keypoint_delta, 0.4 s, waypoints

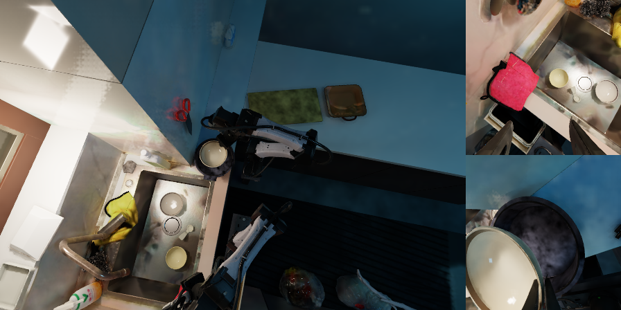R -48 927 306, -40 91 -9, 63 35 70, 5. L -147 829 -249, -53 82 -23, -41 -1 91, 57. Camera 1088, 0 96 27, 100 0 0

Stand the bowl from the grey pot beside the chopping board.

R521481575501503557505499537 L500500500498500504502500496
